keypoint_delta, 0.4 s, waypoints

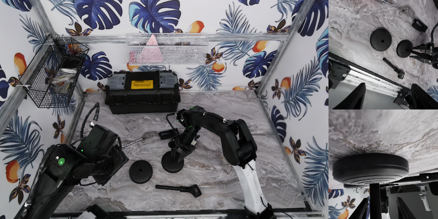R 55 826 395, -46 72 -52, 69 -9 -72, 44. L -158 614 263, 22 91 36, 70 -41 59, 67. Camera 883, 0 77 64, 100 0 0

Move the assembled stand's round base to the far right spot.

R491480509482489508489499501 L500498500497502499502498505
